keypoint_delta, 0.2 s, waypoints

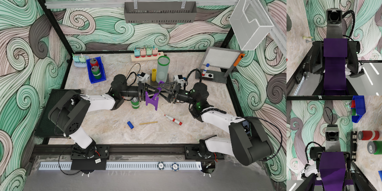R 76 651 417, -94 1 34, 1 100 0, 59. L 52 650 396, 100 0 -7, 0 -100 0, 28. Camera 876, -2 86 51, 100 2 0

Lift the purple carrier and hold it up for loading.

R499499500502503501501494501 L500500500500528500500472500
